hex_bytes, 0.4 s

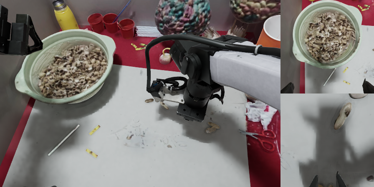R 117 507 210, 1 100 -1, 36 1 93, 23. L -247 255 250, 4 89 46, 100 1 -10, 92. Camera 551, -4 88 48, 100 4 0

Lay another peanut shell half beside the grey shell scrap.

65975A80D82B7E457AC0F800800800800800800000
